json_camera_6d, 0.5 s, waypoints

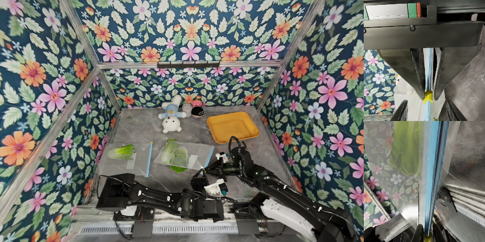R 121 243 721, -89 20 41, 36 86 35, 11. L 102 256 705, 27 -50 83, 32 85 41, 43. Camera 890, -1 -64 -77
{"right": {"position": [0.121, 0.243, 0.721], "rotation": [0.286, -0.463, 0.839, 0.360, 0.863, 0.354], "gripper": 0.011}, "left": {"position": [0.102, 0.256, 0.705], "rotation": [0.907, -0.158, -0.390, 0.324, 0.853, 0.409], "gripper": 0.043}}

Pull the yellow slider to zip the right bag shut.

{"right": {"position": [0.120, 0.236, 0.716], "rotation": [0.282, -0.492, 0.824, 0.348, 0.853, 0.390], "gripper": 0.000}, "left": {"position": [0.102, 0.256, 0.705], "rotation": [0.906, -0.159, -0.391, 0.326, 0.853, 0.408], "gripper": 0.044}}
